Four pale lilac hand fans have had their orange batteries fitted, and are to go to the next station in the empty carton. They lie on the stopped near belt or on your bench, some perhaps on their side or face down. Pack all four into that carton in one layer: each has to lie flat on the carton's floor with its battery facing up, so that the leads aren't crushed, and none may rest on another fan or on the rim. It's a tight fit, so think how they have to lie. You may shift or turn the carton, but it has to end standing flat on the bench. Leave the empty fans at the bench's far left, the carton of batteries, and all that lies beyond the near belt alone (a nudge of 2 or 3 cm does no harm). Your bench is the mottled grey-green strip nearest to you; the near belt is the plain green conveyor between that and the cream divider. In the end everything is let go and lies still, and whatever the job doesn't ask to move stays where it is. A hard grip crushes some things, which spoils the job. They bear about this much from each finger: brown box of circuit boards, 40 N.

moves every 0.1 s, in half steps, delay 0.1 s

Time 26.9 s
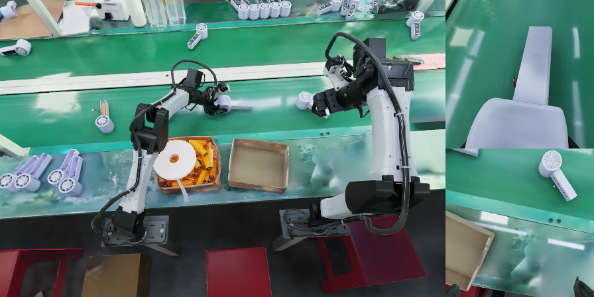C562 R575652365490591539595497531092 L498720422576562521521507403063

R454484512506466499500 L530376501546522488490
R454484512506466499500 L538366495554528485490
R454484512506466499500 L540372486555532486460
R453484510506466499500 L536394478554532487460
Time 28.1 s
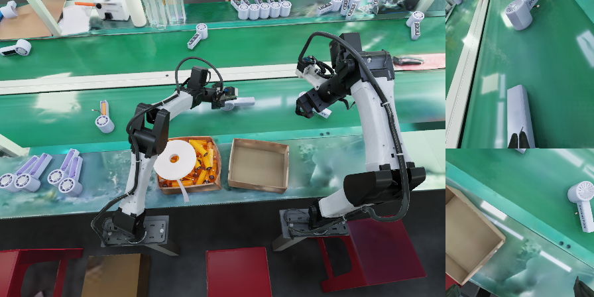C562 R562653368482592535581494558092 L510705418587544522499546411000

L495494509
L477494509498496499540
L458492510493494499540
L441502512481490498540
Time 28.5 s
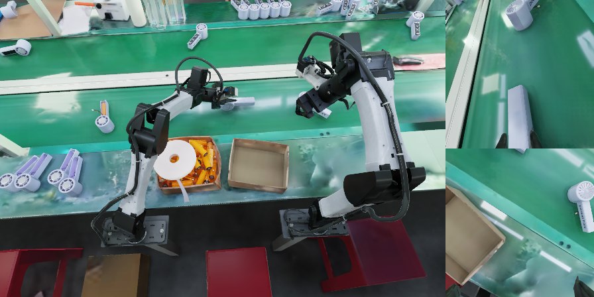C562 R562653368482592535581494558092 L510705418587544522499546411039

L422510516473486496540
L417514520467482493540
L426518515464482491520
L448518507468486492505
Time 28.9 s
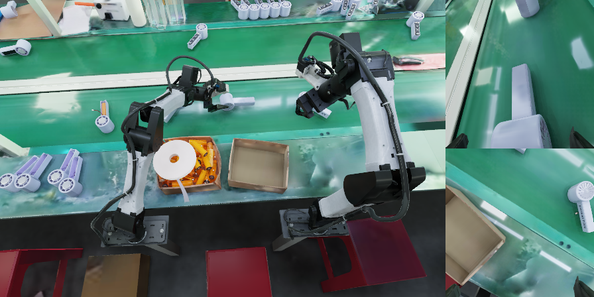C562 R562653368482592535581494558092 L498706422586546524508534406087

L460524501468488492500
L464528499467490493500
L466528501469490493500
L468520508477490494500
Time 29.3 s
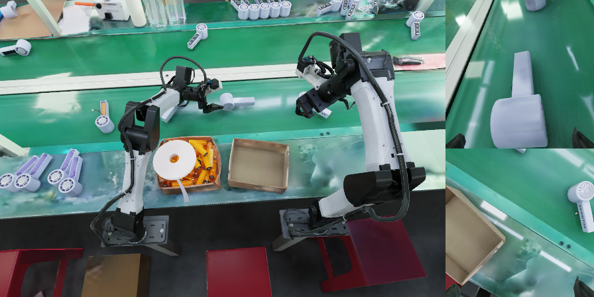C562 R562653368482592535581494558092 L493710422586547521514519403087

L475506508484492495500
L482504509484492495500
L488506511484492495500
L490510512482492493500
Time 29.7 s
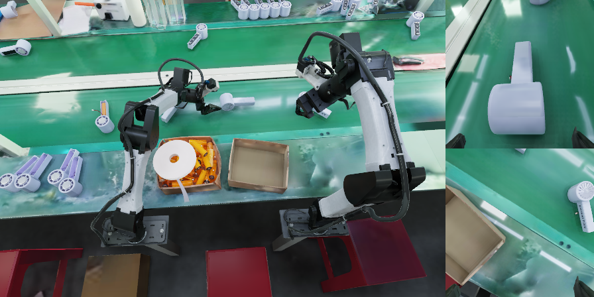C562 R562653368482592535581494558092 L492712423586547521518512402087

L490514512482492493500
L488508511485492496500
L488502508490494497500
L487494510495496496500
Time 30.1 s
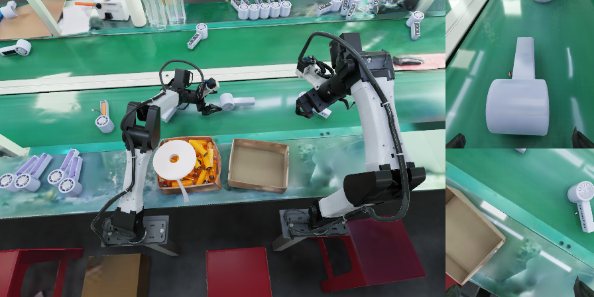C562 R562653368482592535581494558092 L492715423586548520520504402087

L487492510
L487492510
L488492508
L489494507
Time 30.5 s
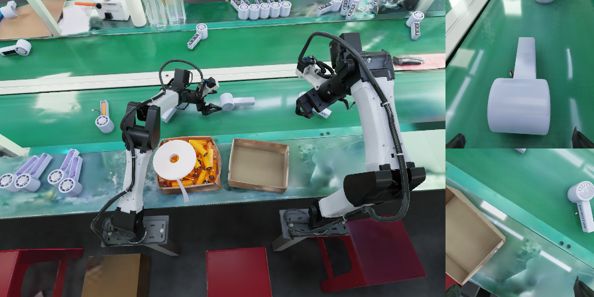C562 R562653368482592535581494558092 L491714424586547521522504402087

L495498503
hold
hold
hold
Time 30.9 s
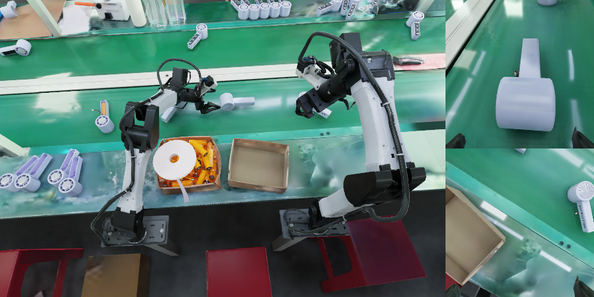C562 R562652368482592535581494558092 L490713424586546521522504403087

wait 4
L517512498
L530522498498500499500
L530520498
L534520499
L541514500
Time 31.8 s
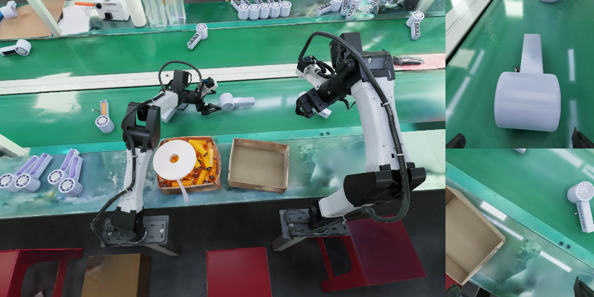C562 R562652368482592535581494558092 L491717425586546521523501403087

L542510503
L534510502
L529508503
L526506506
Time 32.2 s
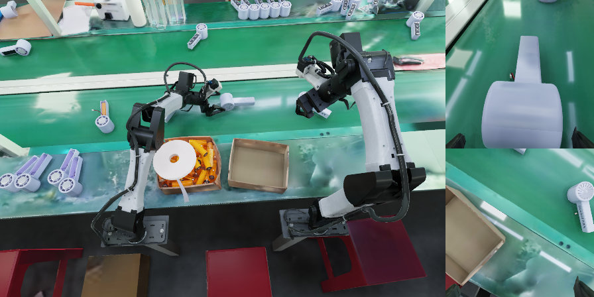C562 R562652368482592535581494558092 L496719425587545520522500402087

L526506506
L527506504
L526506503
L523504503
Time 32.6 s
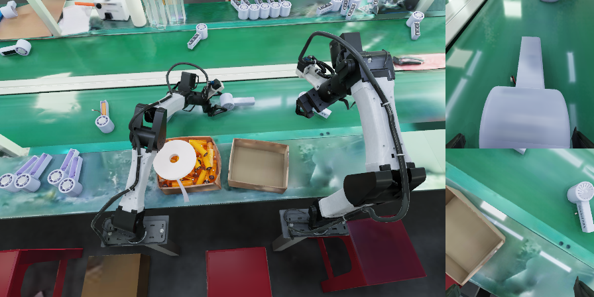C562 R562652368482592535581494558092 L498720425587546520522500403087

L519502502
L517500501
L514500501
L514500501
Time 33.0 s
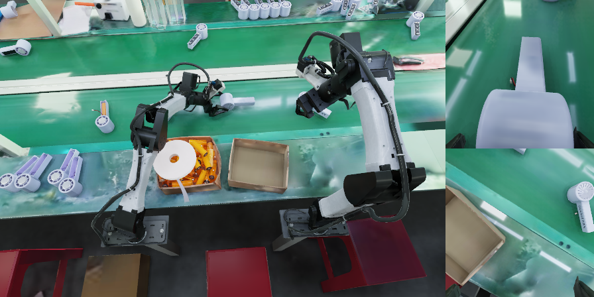C562 R562652368482592535581494558092 L498721426587546520523500403087

L514500501
L516500500
L511500499
L507500498
L502500501
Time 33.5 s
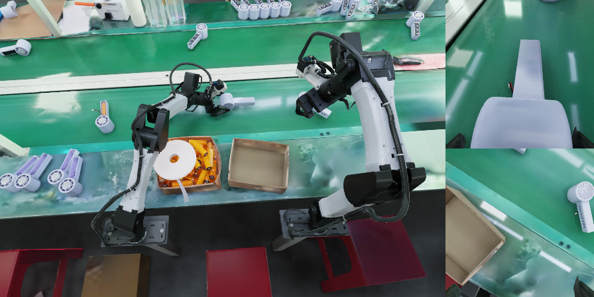C562 R562652368482592535581494558092 L501721426586546521522502403087

hold
hold
hold
L498500499500502500460
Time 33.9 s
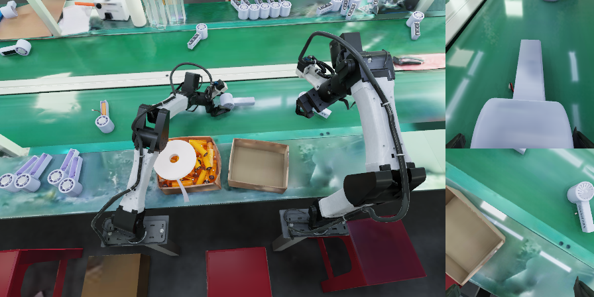C562 R562652368482592535581494558092 L500721426586546521523502403087

L498500499500502500460
L498498499500502500460
L500500500500502500460
L499500502500502500460
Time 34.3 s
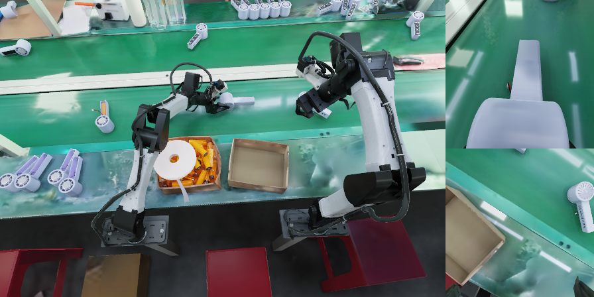C562 R562652368482592535581494558092 L500721426586546521523502403059

L498500499500500500460
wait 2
R494500501500498500500 L498490499
R490502500500496500500 L498480499
R482502500499492502500 L498460499
R473504501499486502500 L498438499
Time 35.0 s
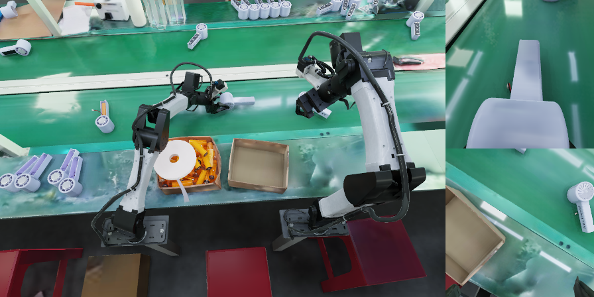C562 R562652368481592535581494559092 L501721426586547520522501403059

R463506501499480502500 L500414497508502499490
R453510500497476503500 L501390498518504497490
R446512500497472503500 L502366494533510494490
R443514500495470503500 L504348485545514493490
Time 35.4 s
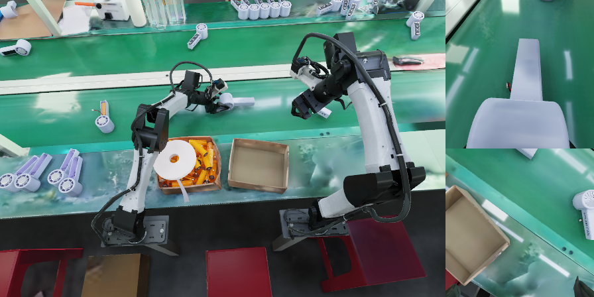C562 R557652367478591534575494565092 L500717424586548519521501402059

R442514502495468503500 L509346474553518492490
R442516499495468503500 L512354463558522493490
R441514493495468503500 L516372449556524494490
R441514490495468503500 L521386437555526496490
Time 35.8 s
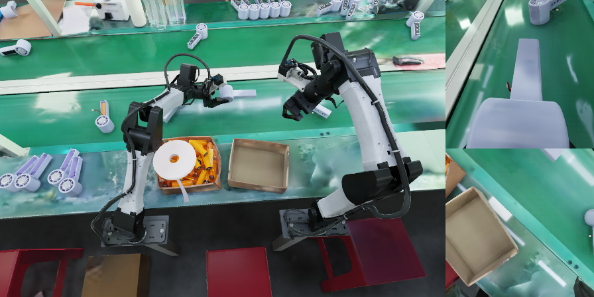C562 R549652366472591530566495575092 L500701422588541523514525404059

R444512490496468505500 L524396429553528495490
R443514487495468503500 L524398427555528493490
R445512486496466505500 L522402422555528493490
R444512483496466505500 L520406418555526493490
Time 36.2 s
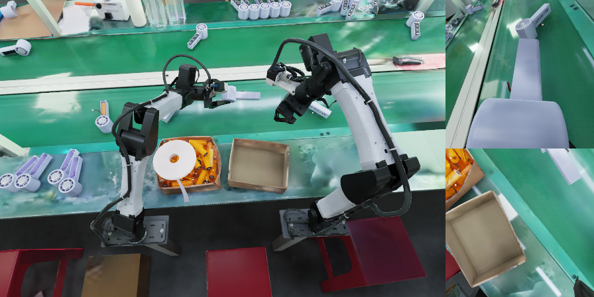C562 R541652364467591525554496584092 L503693412591535522503547412059

R446512481496466505500 L521410414556526494490
R447512480496466505500 L519416410555526493490
R445514479496468505500 L519422404555528493490
R446514477496468505500 L516428402553528495490
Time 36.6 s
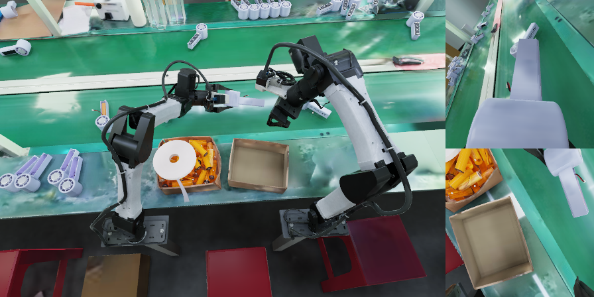C562 R534652360462590521542497591092 L506686401594528518494568427059

R448514475496468505500 L515434399553528495490
R449516474496468505500 L515436396555526493490
R463516482495474503500 L511444424540520492490
R461518481495476503500 L508452421538520492490
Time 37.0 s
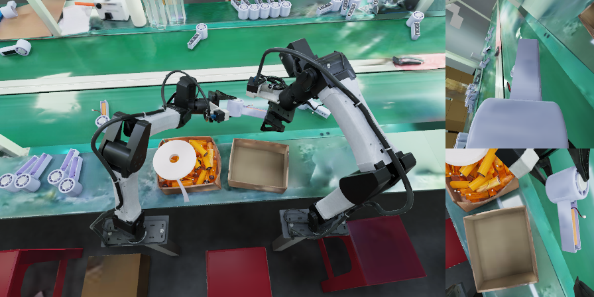C562 R528652356457589516529497596092 L509682387597523512487583446059

R458520479496474505500 L504456416540520492490
R461522481495476503500 L504460423533516494490
R464526481495478503500 L506456417536518493490
R464530478496476502500 L504458410540520492490
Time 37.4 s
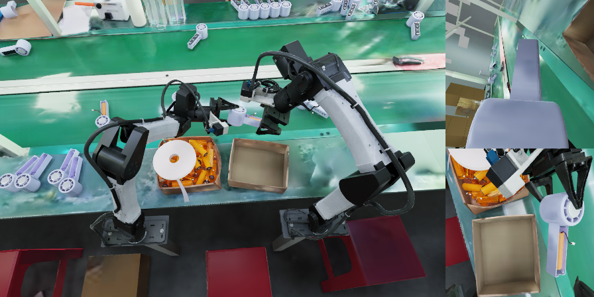C562 R524651354454588513521497598092 L510680378598519508485591461059

R468532479494480501500 L502462422535518492490
R472534480494482501500 L500466420533518491490
R474534484494484501500 L498468423532516492490
R475532483494486501500 L498472423529516493490
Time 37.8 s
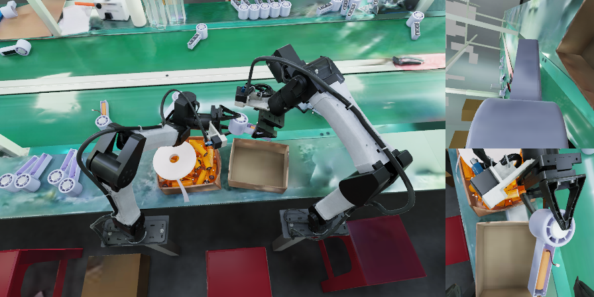C562 R520654352452587510514497599092 L510679367599516503485596476059

R480528484494488501500 L498468436526514493490
R485526487494490501500 L497470446523512493490
R486524489494492501500 L495472452521510494490
R488524490494492501500 L497474453519508492490
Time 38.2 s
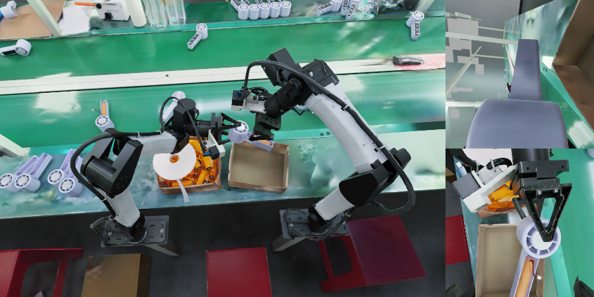C562 R518655351452587508512497599092 L510679360599515499485598487059

R489524488494492501500 L496474458516508493490
R490524490494492501500 L494474459513506493490
R489522488494492501500 L495474462512506494490
R489520488496492499500 L495474462512506494490
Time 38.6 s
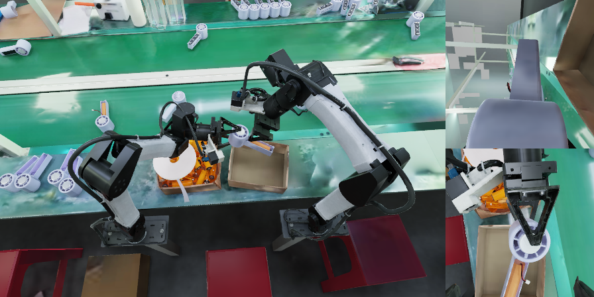C562 R517656351452587508511497599092 L510678357599514497486599493059

R489520488496494499500 L495474465512506494490
R490520490496494499500 L496476471509506495490
R494522492496494499500 L496476476509504495490
R495520491496494499500 L496476479507504495490
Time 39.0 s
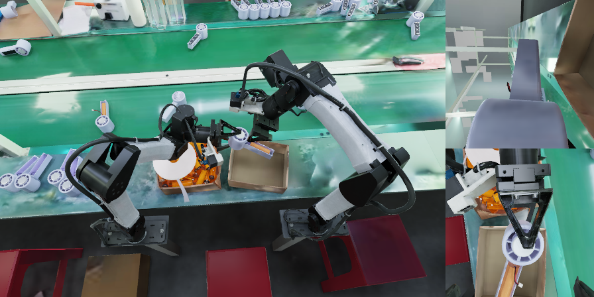C562 R517656351451587508510497599092 L510678355599513496487599496059

R495520491496496499500 L495478481507504495490
R495514493 L495478481505504497490
R497508495 L497478482505502497490
R497502497 L497480485
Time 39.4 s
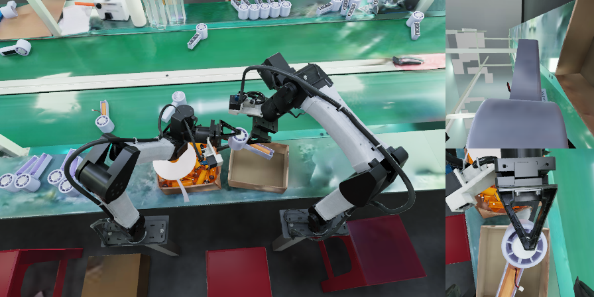C562 R516659350452588505509499600092 L510676353599512495488599498059

L499490489
hold
hold
hold
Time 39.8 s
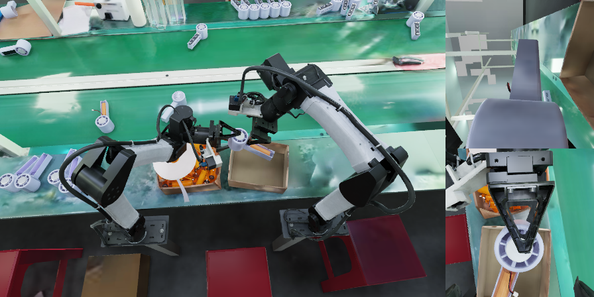C562 R516659350452587505508499600092 L509675352599512495488599499059

hold
R492518501500498503500
R483534502500496503500
R487534497
R488532496
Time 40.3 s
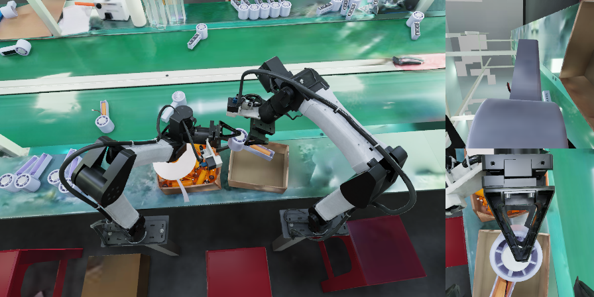C562 R514663350450587505507498600092 L509675352599512495488599499059

R487528500499498502500
R488528498
R491522498
R491516498
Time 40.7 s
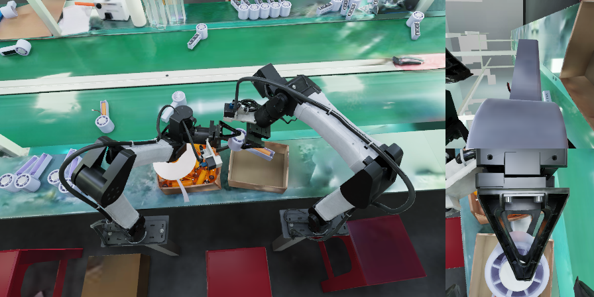C562 R512667350450586504505498600092 L509675352599512495488599499059

R491514498
R493514499
R493516499
R497512500
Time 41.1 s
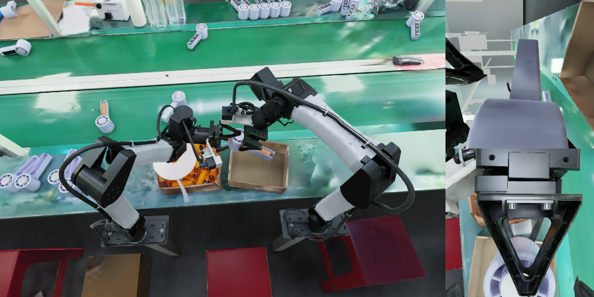C562 R510669350449586504503497600092 L509675352599512495488599499059

R497512500
R499512502
R499508502
R502506501
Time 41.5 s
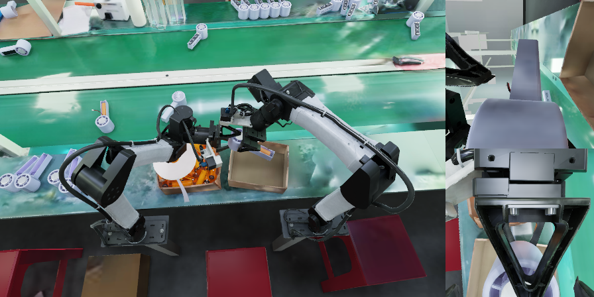C562 R509671350449586504503498600092 L509675352599512495488599499059

R500504503
R502504504
R502504504
R502504504
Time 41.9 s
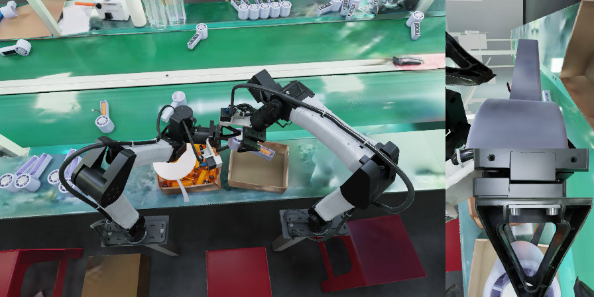C562 R509671350449586504504498600092 L509675352599512495488599499059

R500504503
R502504504
R503504503
R500504503
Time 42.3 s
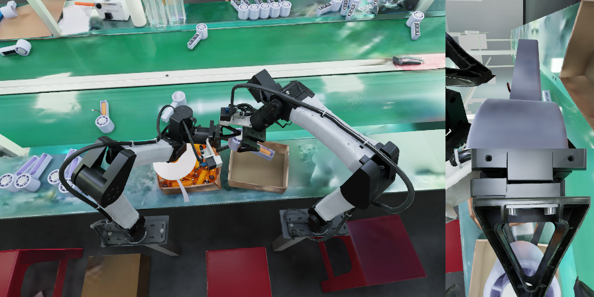C562 R509671350449586504505499600092 L509675352599512495488599499059

R502504501
R502504501
hold
hold
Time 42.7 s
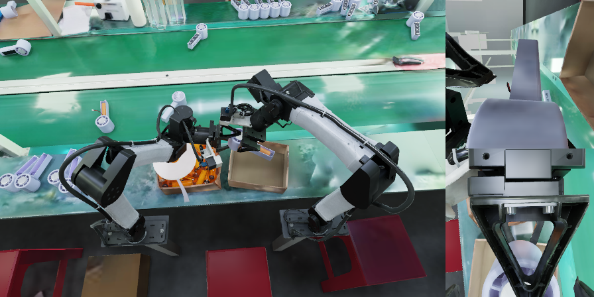C562 R509671350449586504506498600092 L509675352599512495488599499059

R500502500500500500460
R500502500500500500460
R500502500498500499460
R500502497497498500460
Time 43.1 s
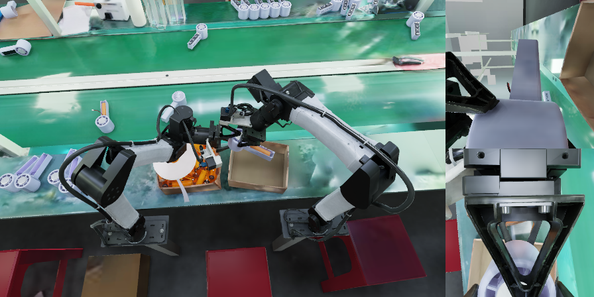C562 R509671350450586505506498600059 L509675352599511494488599499059

R498502499497498500460
R500502497497498500460
L500500503500500500534
L499498504500500500534
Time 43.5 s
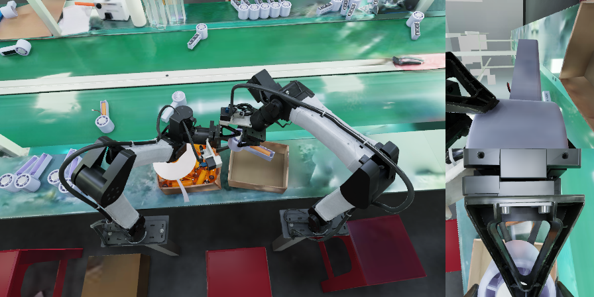C562 R509671350450586505506498600059 L509675352599512494488599499065

L486498504500500500526
R498492499 L472496506
R498490499 L452496502
R500490500 L429502504
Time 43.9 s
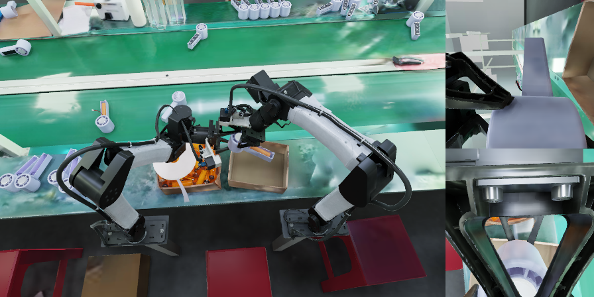C562 R509672350450587503505500600059 L507673352599511496489599500091

R513500503503508500490 L427502513493500502500
R528508507501514498490 L434500524490496502500
R537520512501528496490 L445496543480490502500
R541522523501538493490 L450490558473484504500
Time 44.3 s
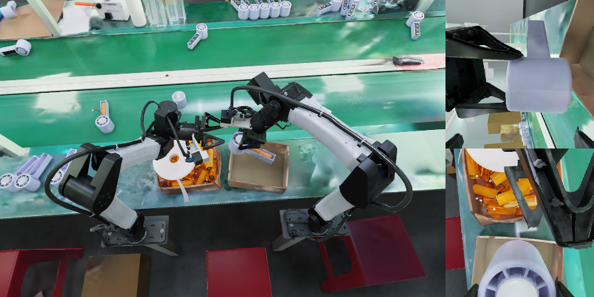C562 R511675349451587503508502600059 L496673357599513501487599493091

R532512521502532494490 L468488546479488504500
R536514522501538493490 L472478557479484501500
R541518526502546491490 L470480568472478503500
R535512521501538493490 L473484561476482501500
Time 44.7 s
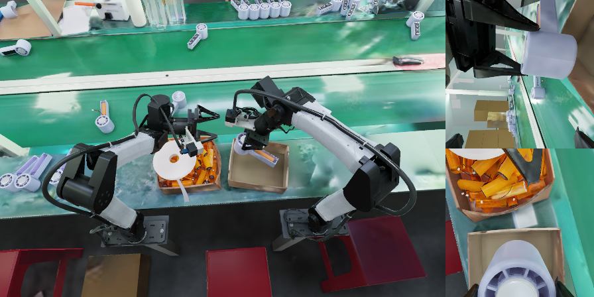C562 R516679351455589508523503597059 L491671364598516508486597478091

R539512522499542492490 L471490567473478501500
R545514524500546490490 L468502574465474505500
R555516524500554490490 L459508588458468504500
R559516525502558488490 L457512594458466504500
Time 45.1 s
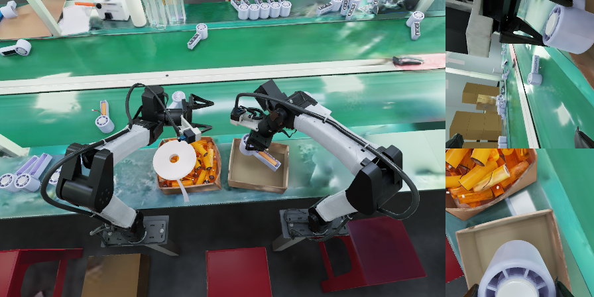C562 R521682352462591513541504591059 L486668373597519517488592464091

R562516522500558487490 L455520590453464503500
R565516522500558487490 L454522589453464503500
R562526519500556487490 L452524585453464500500
R561534517502552488490 L449526585453464500500
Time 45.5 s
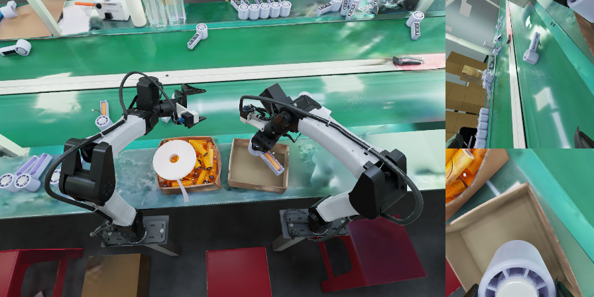C562 R528686354471594518562504578059 L480669385592526530495582443091

R544530515505538491490 L447530581453464500500
R530522514505526494490 L447532581454462499500
R520508514508516496490 L445536577454462499500
R517500511508512496490 L445540574454462499500
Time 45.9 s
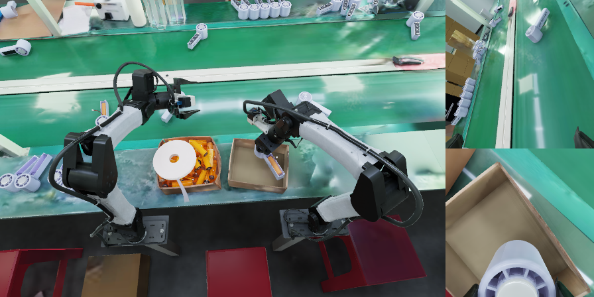C562 R532692354476595520571503570059 L473671395585534539507567426091

R515496513508510496490 L442544571456462497500
R514492514508510496490 L442546568456462497500
R513492513508508496490 L440552564454460496500
R513492513508508496490 L440554564456460497500
